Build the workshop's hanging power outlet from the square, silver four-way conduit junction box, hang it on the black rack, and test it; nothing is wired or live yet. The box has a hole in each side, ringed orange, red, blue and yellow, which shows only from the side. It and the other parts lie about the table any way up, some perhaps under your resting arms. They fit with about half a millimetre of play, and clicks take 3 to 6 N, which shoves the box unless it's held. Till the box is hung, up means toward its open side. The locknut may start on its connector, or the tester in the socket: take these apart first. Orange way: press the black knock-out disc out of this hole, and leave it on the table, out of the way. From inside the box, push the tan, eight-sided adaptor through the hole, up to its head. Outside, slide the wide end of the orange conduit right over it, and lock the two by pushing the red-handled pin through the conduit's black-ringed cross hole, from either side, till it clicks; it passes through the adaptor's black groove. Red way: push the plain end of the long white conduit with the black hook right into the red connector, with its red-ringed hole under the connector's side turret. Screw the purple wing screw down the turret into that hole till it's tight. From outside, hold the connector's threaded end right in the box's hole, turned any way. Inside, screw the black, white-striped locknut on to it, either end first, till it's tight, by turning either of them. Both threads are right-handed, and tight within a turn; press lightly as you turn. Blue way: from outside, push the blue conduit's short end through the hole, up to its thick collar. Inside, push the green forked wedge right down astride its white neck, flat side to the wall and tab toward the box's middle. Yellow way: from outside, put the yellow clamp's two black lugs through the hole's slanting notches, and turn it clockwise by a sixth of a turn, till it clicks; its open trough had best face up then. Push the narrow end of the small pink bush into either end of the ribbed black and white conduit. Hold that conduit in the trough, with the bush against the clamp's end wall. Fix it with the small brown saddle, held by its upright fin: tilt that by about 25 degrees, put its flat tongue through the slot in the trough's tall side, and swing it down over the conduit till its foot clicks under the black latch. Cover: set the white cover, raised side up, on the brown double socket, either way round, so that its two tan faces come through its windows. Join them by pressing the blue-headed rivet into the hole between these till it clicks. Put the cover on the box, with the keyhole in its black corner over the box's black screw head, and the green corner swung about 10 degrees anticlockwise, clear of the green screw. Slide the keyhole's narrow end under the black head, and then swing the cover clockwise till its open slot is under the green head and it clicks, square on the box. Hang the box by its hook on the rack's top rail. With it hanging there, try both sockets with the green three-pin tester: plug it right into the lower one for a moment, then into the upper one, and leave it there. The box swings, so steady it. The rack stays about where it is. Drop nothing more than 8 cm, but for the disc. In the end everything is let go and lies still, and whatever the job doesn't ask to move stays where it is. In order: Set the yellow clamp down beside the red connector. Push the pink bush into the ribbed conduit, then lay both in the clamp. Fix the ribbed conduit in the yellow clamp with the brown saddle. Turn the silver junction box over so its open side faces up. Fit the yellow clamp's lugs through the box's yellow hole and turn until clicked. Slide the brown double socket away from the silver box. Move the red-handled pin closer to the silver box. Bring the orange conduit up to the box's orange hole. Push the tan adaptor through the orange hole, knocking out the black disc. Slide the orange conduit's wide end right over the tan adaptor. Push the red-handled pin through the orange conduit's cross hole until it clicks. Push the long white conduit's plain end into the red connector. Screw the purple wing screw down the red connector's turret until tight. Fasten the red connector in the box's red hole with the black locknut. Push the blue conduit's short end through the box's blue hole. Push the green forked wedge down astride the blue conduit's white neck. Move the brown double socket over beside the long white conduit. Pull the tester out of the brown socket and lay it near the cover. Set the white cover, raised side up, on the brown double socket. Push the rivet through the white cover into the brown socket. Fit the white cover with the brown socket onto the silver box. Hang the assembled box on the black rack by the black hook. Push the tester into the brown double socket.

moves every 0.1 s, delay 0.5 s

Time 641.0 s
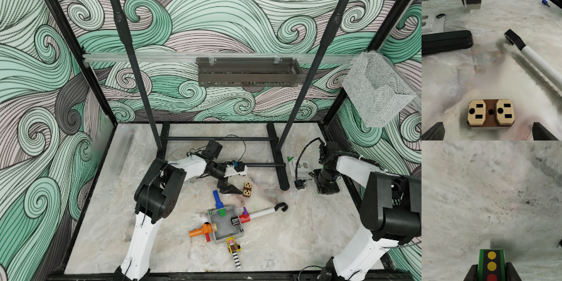C551 R620704347524597505497496600022 L538698351586547480477500403080

R500503494495497498490
R500503493495497498490
R500503493495497498490
R500502494496497499490
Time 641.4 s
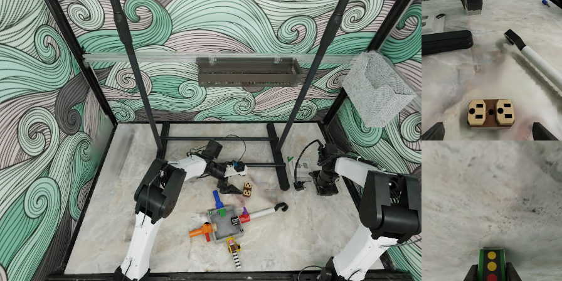C551 R621707347524597505497496600022 L538698351586547480477500403080

R500501494496498499490
R500501495497499500490
R500501496
R500501498
